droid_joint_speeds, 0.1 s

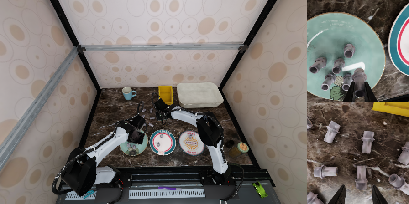R joints 42 125 94 -33 11 25, 415 11 48, 45 14 -88, 23 -97 -4, 38. L joints -32 76 49 -51 -1 -17, 213 170 85, 18 -10 -98, -27 -96 5, 14. Camera -107 76 877, 62 -1 -78, -2 -100 0

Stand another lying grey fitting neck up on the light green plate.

[-0.01, 0.14, 0.04, 0.00, 0.02, 0.02, 0.59, 0.00, 0.40, 0.09, 0.01, 0.00, 0.00, 0.92]
